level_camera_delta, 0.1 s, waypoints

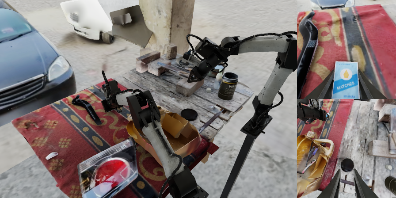R 215 530 872, -50 81 29, 52 1 85, 30. L -231 744 922, -42 69 59, 82 0 58, 49. Camera 758, 0 60 80, 100 0 0

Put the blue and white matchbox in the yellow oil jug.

R499499500500500501500 L520456488497499499494
